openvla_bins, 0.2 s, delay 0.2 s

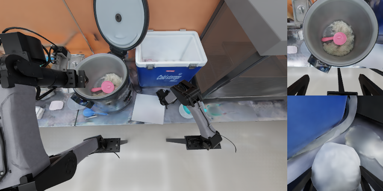R 274 -10 944, 62 -34 71, 70 65 -29, 77. L -302 -68 448, -4 -8 100, 100 -3 4, 92. Camera 882, 1 -40 -92

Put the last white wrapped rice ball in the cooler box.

128 128 128 127 128 128 192 128 128 128 128 128 128 255
